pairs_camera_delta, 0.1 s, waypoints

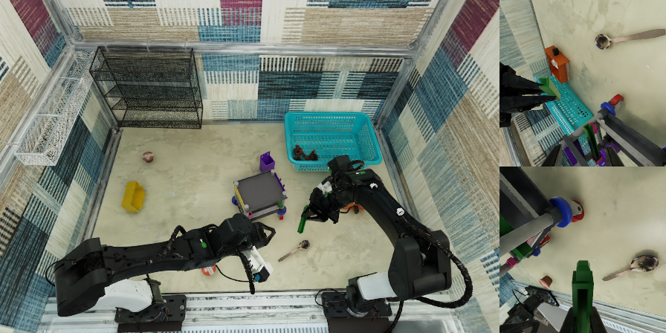R 176 153 931, -56 48 67, 76 62 19, 12. L 51 196 871, 70 -1 71, -63 45 63, 34. Camera 982, 1 -57 -82

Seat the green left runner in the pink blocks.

R: position x=+1 y=-12 z=+0 rotation rx=+0.4 ry=-2.4 rz=+2.8 grip=-12 | L: position x=+32 y=-8 z=-5 rotation rx=+0.7 ry=-1.0 rz=+1.0 grip=-1
